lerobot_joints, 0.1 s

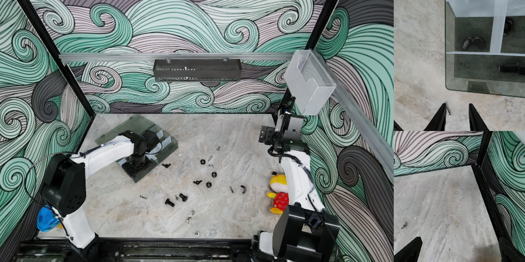R joints -14 78 66 -27 -3 -2, 400 -400 245, 76 -15 -64, -20 -98 0, 92. L joints -28 107 79 -69 -16 -79, 299 195 94, 5 28 -96, 75 -64 -15, 27. Camera -109 -85 866, 64 1 -76, 1 -100 -1
{"right_j1.pos": -14.3, "right_j2.pos": 78.3, "right_j3.pos": 65.8, "right_j4.pos": -26.7, "right_j5.pos": -2.5, "right_j6.pos": -1.8, "right_grip.pos": 100, "left_j1.pos": -28.5, "left_j2.pos": 106.7, "left_j3.pos": 79.3, "left_j4.pos": -68.8, "left_j5.pos": -16.0, "left_j6.pos": -78.6, "left_grip.pos": 30}

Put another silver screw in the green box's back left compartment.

{"right_j1.pos": -14.3, "right_j2.pos": 78.3, "right_j3.pos": 65.8, "right_j4.pos": -26.7, "right_j5.pos": -2.5, "right_j6.pos": -1.8, "right_grip.pos": 100, "left_j1.pos": -33.5, "left_j2.pos": 97.9, "left_j3.pos": 70.1, "left_j4.pos": -63.9, "left_j5.pos": -12.6, "left_j6.pos": -84.0, "left_grip.pos": 28}
